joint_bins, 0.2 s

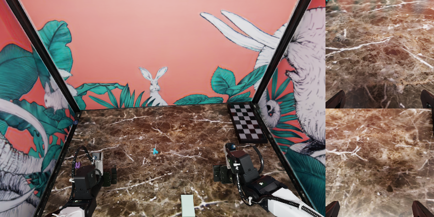R joints 24 59 31 -22 13 17, 272 -227 104, 66 3 -75, 4 -100 -1, 91. L joints -1 65 14 18 -2 2, 312 301 75, 84 2 -55, -2 -100 -6, 96. Camera -43 24 804, 70 0 -72, -4 -100 -3

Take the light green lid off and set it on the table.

151 142 152 94 131 154 218 128 128 128 128 128 128 255
